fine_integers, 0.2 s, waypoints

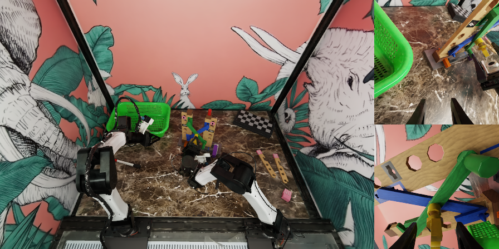R 388 14 134, 97 -26 3, 13 38 -92, 51. L 398 216 142, 38 -76 -53, -63 -63 45, 32. Camera -122 54 879, 64 0 -77, 1 -100 1
38789,1419,13353,-7186,14862,-11089,5051,39845,21624,14216,21762,-6113,8370,3188

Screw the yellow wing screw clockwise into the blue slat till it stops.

38470,932,13314,-8537,14575,-12542,5106,39848,21628,14237,21738,-6133,8381,3213
